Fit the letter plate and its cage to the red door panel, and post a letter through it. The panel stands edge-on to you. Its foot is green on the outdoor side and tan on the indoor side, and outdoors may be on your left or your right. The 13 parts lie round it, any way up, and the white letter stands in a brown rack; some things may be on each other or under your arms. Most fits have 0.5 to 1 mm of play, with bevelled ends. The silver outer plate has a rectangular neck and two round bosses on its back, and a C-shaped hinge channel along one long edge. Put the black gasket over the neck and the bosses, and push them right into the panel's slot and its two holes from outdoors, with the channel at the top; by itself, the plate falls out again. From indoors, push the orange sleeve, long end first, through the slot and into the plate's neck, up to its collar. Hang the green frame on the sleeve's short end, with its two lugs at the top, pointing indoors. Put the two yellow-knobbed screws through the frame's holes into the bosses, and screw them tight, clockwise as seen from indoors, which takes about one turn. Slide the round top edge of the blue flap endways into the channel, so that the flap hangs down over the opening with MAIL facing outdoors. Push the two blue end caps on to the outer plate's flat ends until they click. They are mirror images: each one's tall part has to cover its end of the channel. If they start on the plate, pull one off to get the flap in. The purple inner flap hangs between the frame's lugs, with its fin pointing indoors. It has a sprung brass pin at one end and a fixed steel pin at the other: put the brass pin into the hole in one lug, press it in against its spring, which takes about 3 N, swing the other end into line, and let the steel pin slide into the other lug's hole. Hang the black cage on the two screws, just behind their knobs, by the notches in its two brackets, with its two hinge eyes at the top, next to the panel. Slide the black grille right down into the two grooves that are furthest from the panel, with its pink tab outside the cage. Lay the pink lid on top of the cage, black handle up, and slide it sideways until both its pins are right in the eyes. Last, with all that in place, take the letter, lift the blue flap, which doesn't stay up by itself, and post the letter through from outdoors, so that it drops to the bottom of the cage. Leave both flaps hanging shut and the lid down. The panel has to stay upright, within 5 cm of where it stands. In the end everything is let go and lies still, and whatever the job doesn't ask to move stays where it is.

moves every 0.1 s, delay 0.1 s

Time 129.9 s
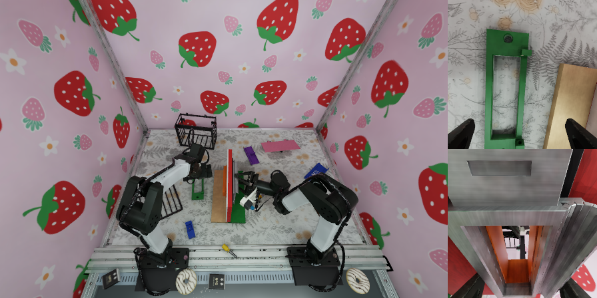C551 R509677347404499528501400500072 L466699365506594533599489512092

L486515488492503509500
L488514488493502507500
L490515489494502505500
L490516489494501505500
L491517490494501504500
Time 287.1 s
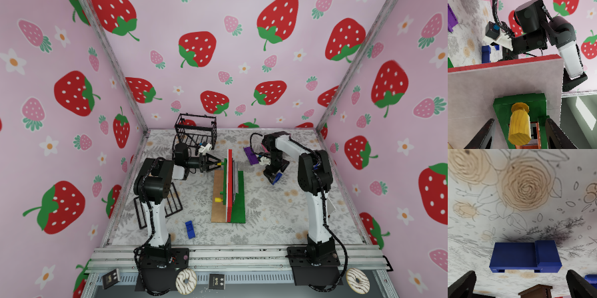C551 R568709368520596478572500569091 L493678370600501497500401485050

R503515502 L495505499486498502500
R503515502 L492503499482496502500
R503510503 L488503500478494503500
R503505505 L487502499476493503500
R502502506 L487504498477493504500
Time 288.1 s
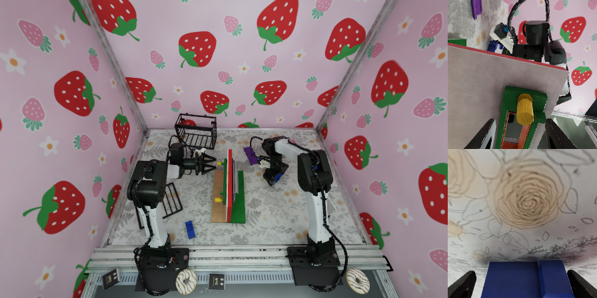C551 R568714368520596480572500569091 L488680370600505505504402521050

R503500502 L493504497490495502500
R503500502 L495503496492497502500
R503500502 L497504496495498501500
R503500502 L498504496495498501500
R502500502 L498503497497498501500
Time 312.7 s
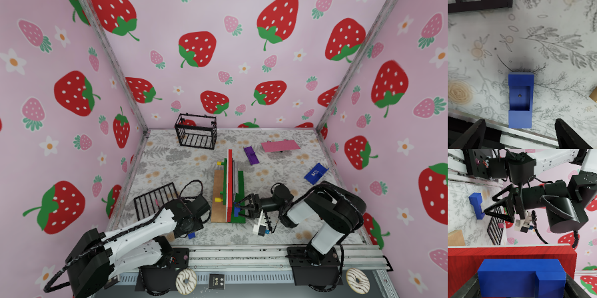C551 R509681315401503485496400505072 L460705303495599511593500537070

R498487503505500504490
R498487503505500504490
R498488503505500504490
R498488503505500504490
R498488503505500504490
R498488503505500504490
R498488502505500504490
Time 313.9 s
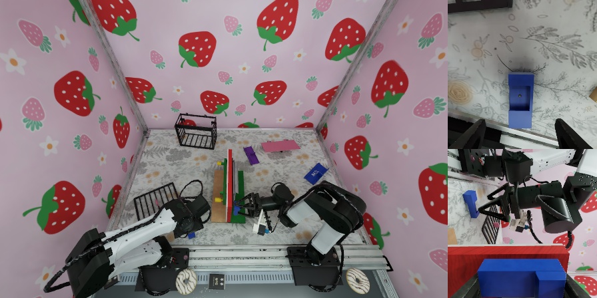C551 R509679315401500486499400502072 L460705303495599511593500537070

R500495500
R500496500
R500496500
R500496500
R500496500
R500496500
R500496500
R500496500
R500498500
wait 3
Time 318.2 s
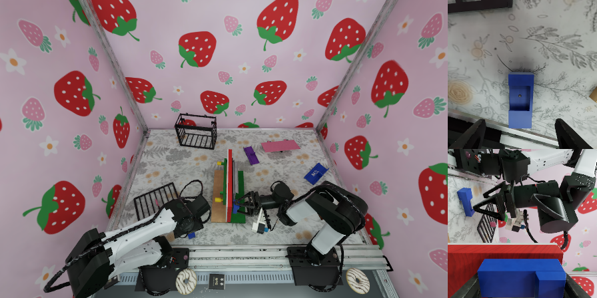C551 R508677316401499485501400500072 L460705303495599511593500537070

R500502500
R500502501
R500502501
R500502501
R500502500
R500502500
hold
hold
R501502501
R501502501
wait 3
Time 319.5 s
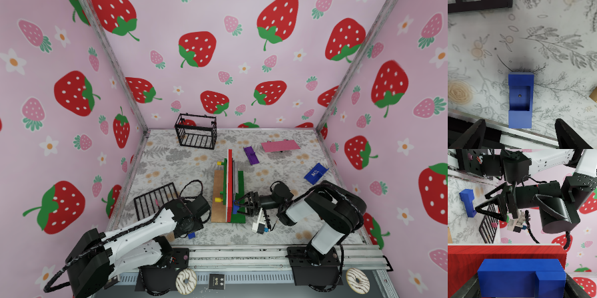C551 R508678316401500485500400500072 L460705303495599511593500537070

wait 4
R500499501
R499499502
R498499502
R498499503
R498499503
R498499503
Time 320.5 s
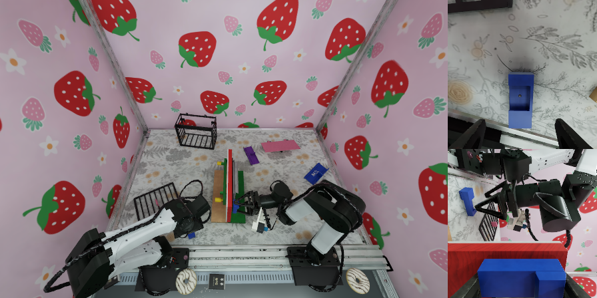C551 R508678317401500485500400500072 L460705303495599511593500537070

R499499503
R499499503
R500499504
R500499504
R500499504
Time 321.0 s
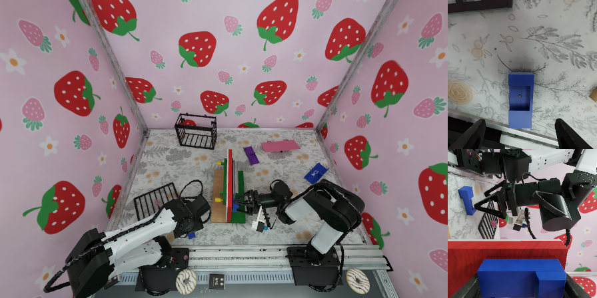C551 R508677318401500485500400500072 L460705303495599511593500537070

R499500502
hold
hold
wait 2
R500500505500503499508
R501499509500506500500
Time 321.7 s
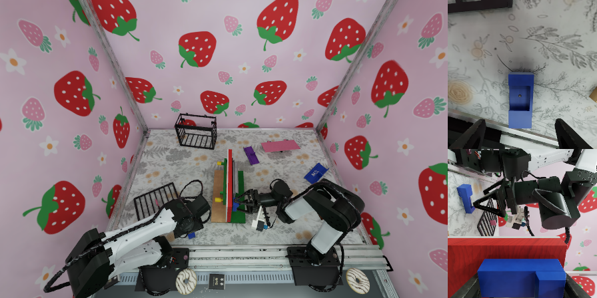C551 R508677319401499485501400500072 L460705303495599511593500537070

R501498514500508500500
R501497517500509500500
R501496520501510501500
R502496525501511501500
R502497523501510501500
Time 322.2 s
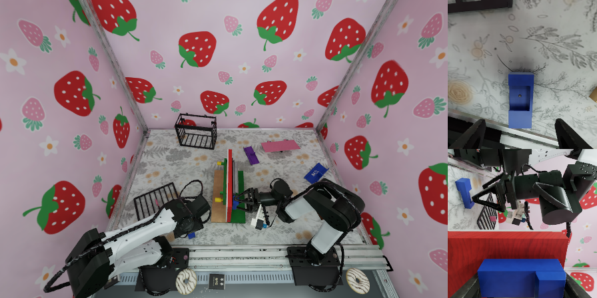C551 R508677321401500488500400499072 L460705303495599511593500537070

R502497525501510501500
R502496529501511501500
R502495533501513501500
R503495536501515501500
R504494540502517501500
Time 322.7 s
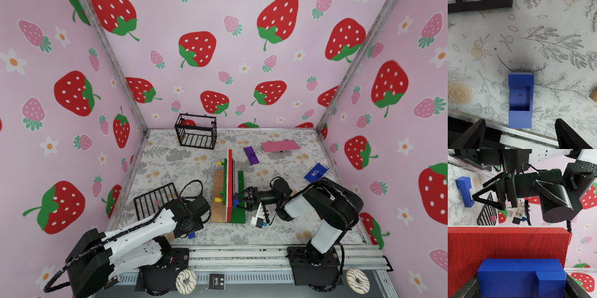C551 R508677322401500487500400500072 L460705303495599511593500537070

R504494542502518501500
R504493544502519501500
R504494543502519502500
R504494541502519502500
R504494541502519502500
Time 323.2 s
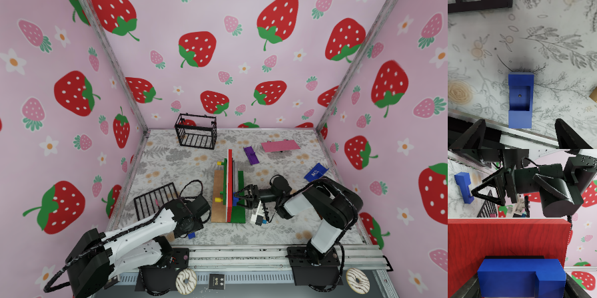C551 R508677324401500487500400500072 L460705303495599511593500537070

R504494540502519501500
R503495532502515501500
R502496525501512501500
R502497523501511501500
R501497518501509500500
R501498514501507500500
R501498511500505500500
R501498510500505500500
R501499507500503500500
R501499504500502500500
R501500501500500500500
R500500499
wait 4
R500500501500500500519
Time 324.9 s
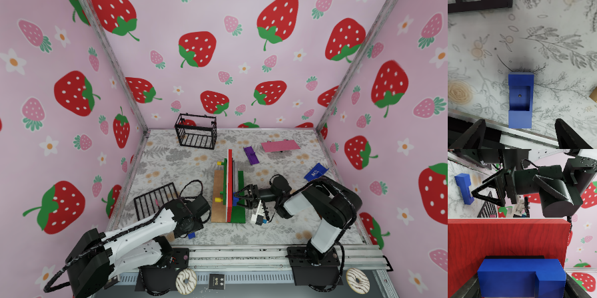C551 R508677324401500486500400500072 L460705303495599511593500537070

R500500501500500500519
R500500501500500500512
hold
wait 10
R506500500
R511500501
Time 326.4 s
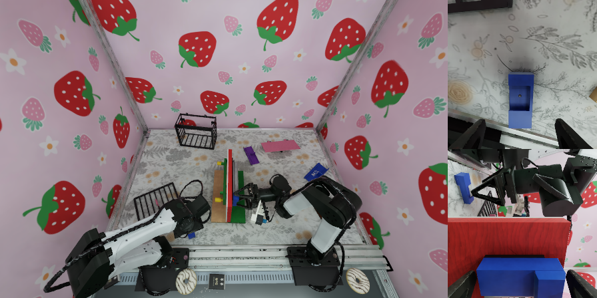C551 R508677325401500487501400500091 L460705303495599511593500537070

R520500501
R526500498
R531496505497502498500
R532489512495506497500
R523489510495505497500
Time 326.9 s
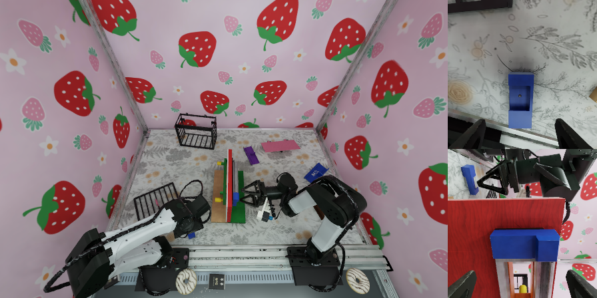C551 R517677330400500492500400502091 L460705303495599511593500537070

R521493512489508495500
R522498517484511493500
R517499514486509494500
R520497517486511493500
R522500519483514493500
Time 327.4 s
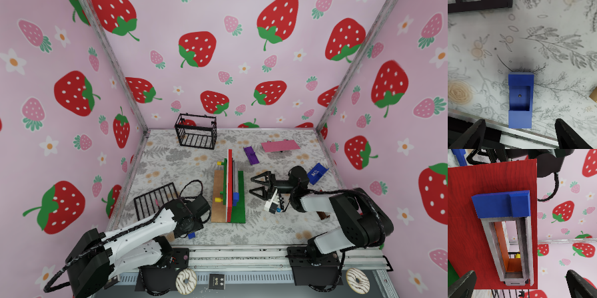C551 R526672337400504505496401509091 L460705303495599511593500537070

R530499523481518492460
R533499522481520492460
R534503518479520492474
R534506515478520492495
R535508512477519492500
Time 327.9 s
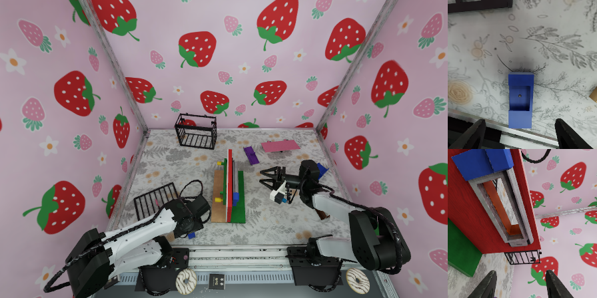C551 R539668348406516529493405530047 L460705303495599511593500537070

R535508510478519492500
R536508507478519493500
R535509503478519493500
R535509501477519494500
R535509500477519494500
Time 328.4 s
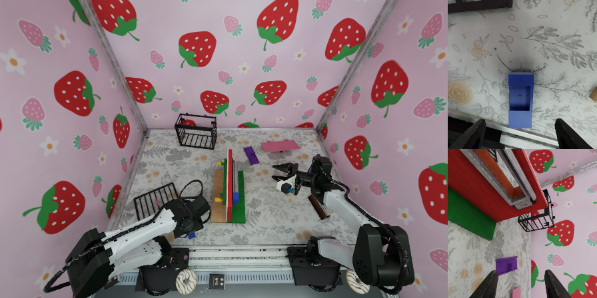C551 R552668353416530546496413550047 L460705303495599511593500537070

R535509498477519494500
R535510496477519494500
R535509494477518495500
R534509493477518495500
R534509493477518495500
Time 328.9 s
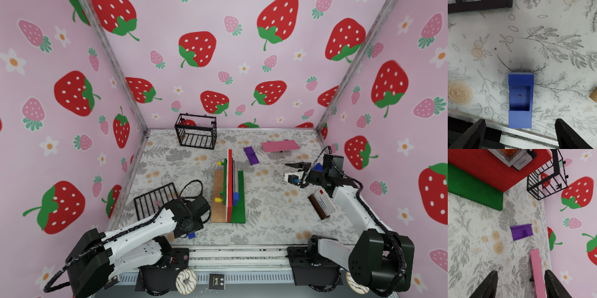C551 R567669356432548556505427568047 L460705303495599511593500537070

R533512493476518496500
R534514492474519496500
R534513492474519497500
R533512492474518497500
R533512491474518497500
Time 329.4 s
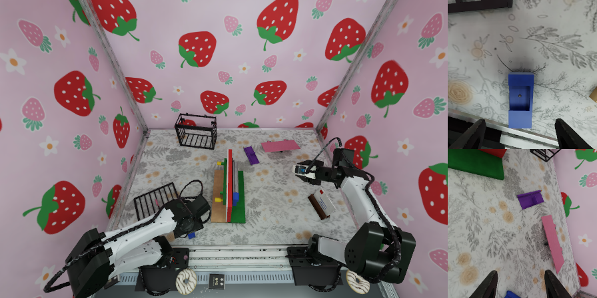C551 R581671358450566556517444581047 L460705303495599511593500537070

R533512491474518496500
R533512491474518496500
R533513492474518496500
R534513493474519496500
R534515493474519496500
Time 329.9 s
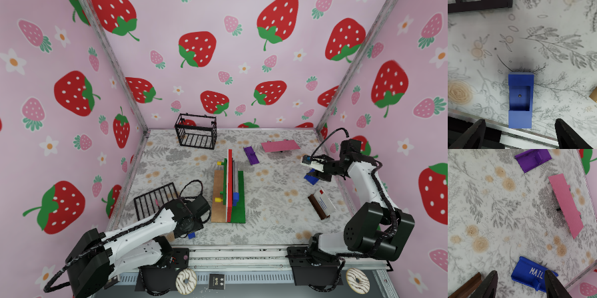C551 R596674361466582546533464588047 L460705303495599511593500537070

R534515494474519495500
R533516496474518494500
R533517497474518494500
R532519499474518493500
R532520499474518492500
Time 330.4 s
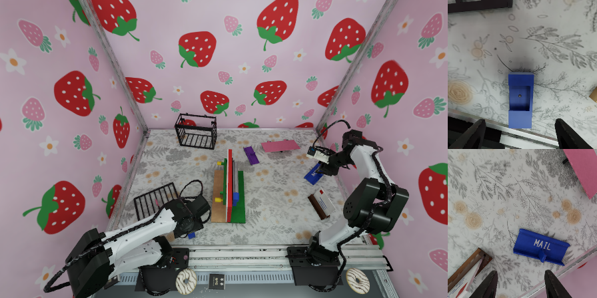C551 R610679366481594529549484586047 L460705303495599511593500537070

R531523501475518491500
R529524502475518490500
R526527504476517488500
R521527504476516488500
R513520498481512490500
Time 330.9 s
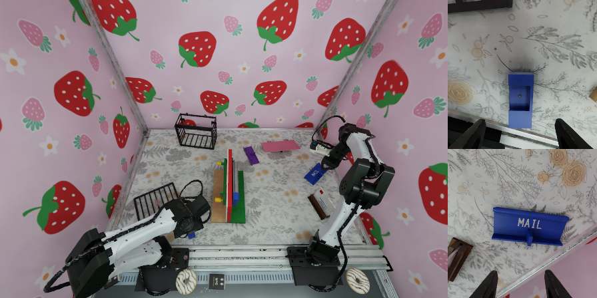C551 R624689375498600508565495576047 L460705303495599511593500537070

R507519495483510491500
R504516492485508492500
R503516495487507493500
R502516494488506494500
R499511491489505496500
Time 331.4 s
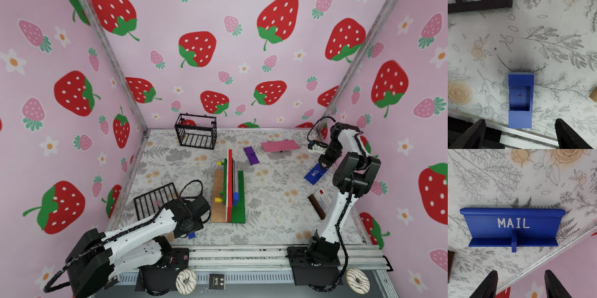C551 R629697380509599495573496568047 L460705303495599511593500537070

R498508489491503497500
R497507488493502499500
R496508487493501500500
R495511487493500500500
R495514486493500500500
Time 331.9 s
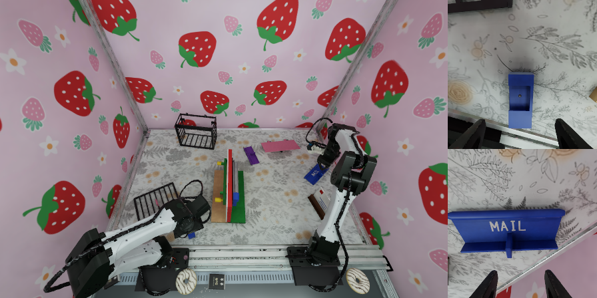C551 R630700381512599492575496566047 L460705303495599511593500537070

R495516486493500501500
R495512487494500501500
R495508489494500501500
R494507488494500501500
R494506488494500501500
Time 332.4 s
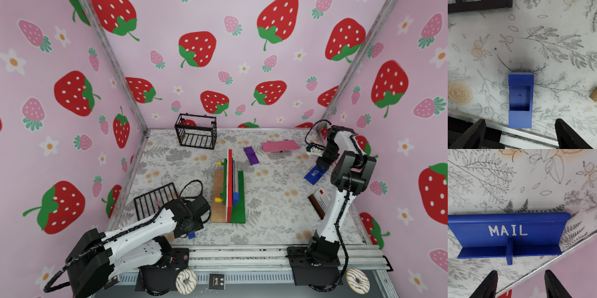C551 R630703380512599492575496566047 L460705303495599511593500537070

R494506488494500501500
R494505487493500501500
R493505487493500501500
R494504488494500501500
R495504488494500501500
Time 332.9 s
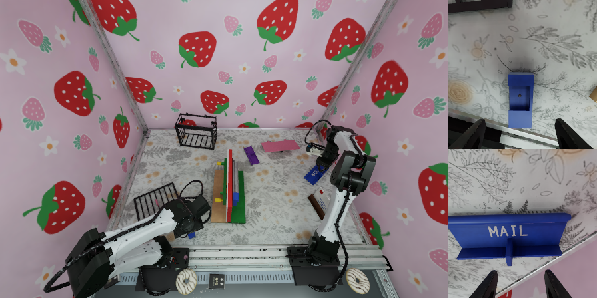C551 R630703380512599492575496566047 L460705303495599511593500537070

R495504488494500501500
R495504488494500501500
R495504488494500501500
R495504488494500501500
R495503489494500501500
R495503489494500501500
R496503490495500501500
R496503491496500501500
R496502491496500501500
R496502492496500500500
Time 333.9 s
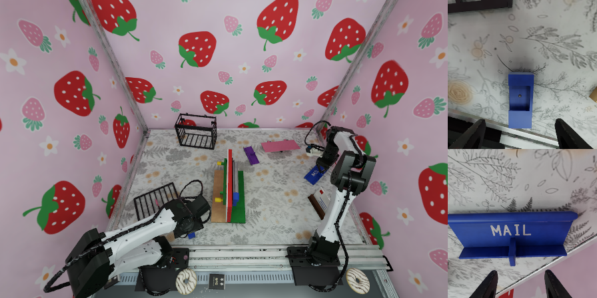C551 R630704379512599489575498566047 L460705303495599511593500537070

R497500494497500500500
R497500494497500500500
R497500494497500501500
R496500494497500501500
R496500494497500501500
R497500494497500500500
R497500494497499500500
R496503493497499501500
R494505492
R494504493
R496501496
R498502498
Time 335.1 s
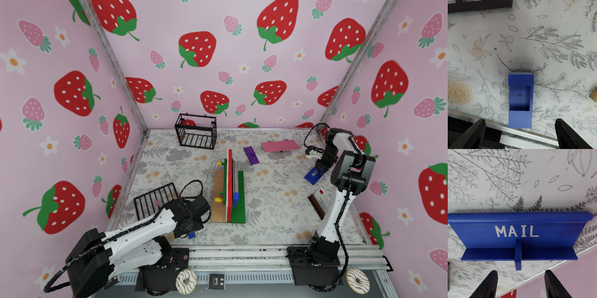C551 R629706377511598487576500565047 L460705303495599511593500537070

R498506497
R499509496
R499510496
R500506498
R500507498
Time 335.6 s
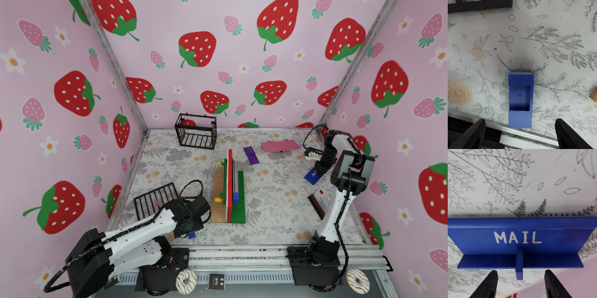C551 R629709377511598487576500566047 L460705303495599511593500537070

R500507497
R499508496
R499508496
R499508497
R499508497
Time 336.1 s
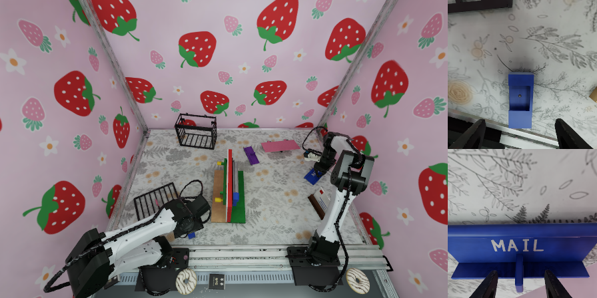C551 R629712377512599488576499566047 L460705303495599511593500537070

R499506497
R499504497
R499503497
R499503496
R499503495
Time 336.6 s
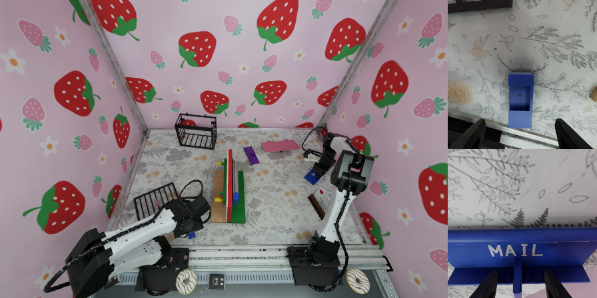C551 R629713377512599489576498566047 L460705303495599511593500537070

R499503495
R499503495
R498503495
R499503495
R499503495
R498503495
R498503495
R498503495
R498503495
R498503495
R499502495
R499502496
R499501497
R499500497
R499500497
R499500497
R499500497
R499500497
R499500497
R499500497
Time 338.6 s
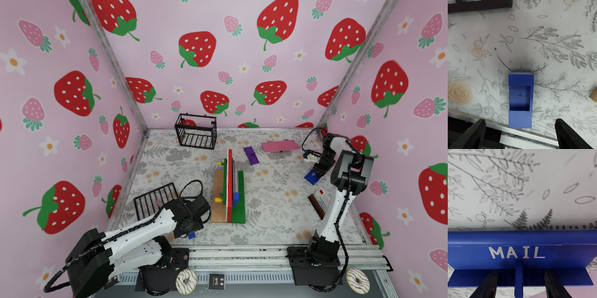C551 R629713376512599488575499566047 L460705303495599511593500537070

R499500498
hold
hold
hold
hold
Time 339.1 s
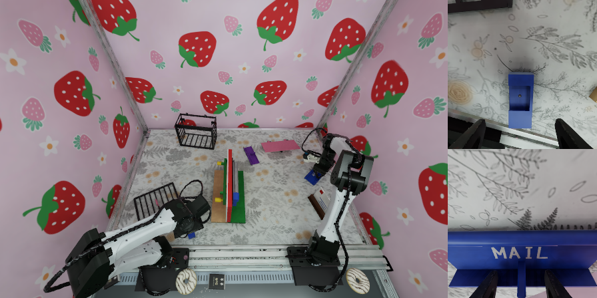C551 R629713376511598487575500566047 L460705303495599511593500537070

hold
R500500501501500500460
R500499501501500500460
R500499501501500500474
R500499501501500500493
R500499501501500500494
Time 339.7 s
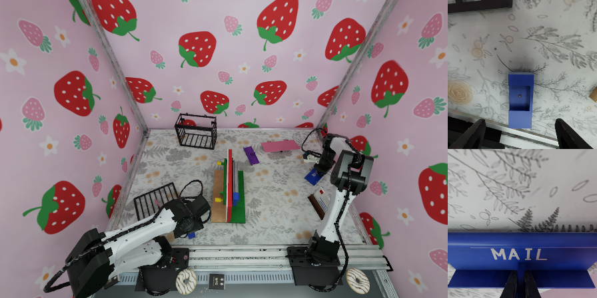C551 R629714376511598486575500566007 L460705303495599511593500537070

R501499501501500499494
R500491501
R500482501
R493471502503499502494
R485461503504498504494
R473459508509496507494
R462459513514495510494
R456463515516494511494
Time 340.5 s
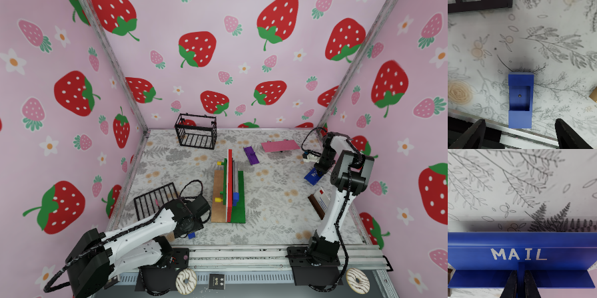C551 R626709374508599486574504568007 L460705303495599511593500537070

R453470514515494513494
R453475516516494514494
R456477517516494514494
R454475518516493515494
R452473521518493515494
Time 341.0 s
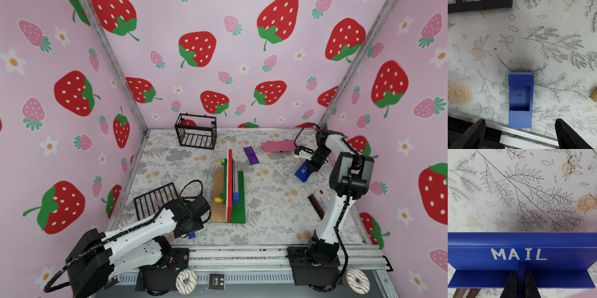C551 R609703376494600496567507574007 L460705303495599511593500537070

R454473520517493515494
R452473519517493515494
R451472521517493516494
R453472520516493516494
R451471520516492517494
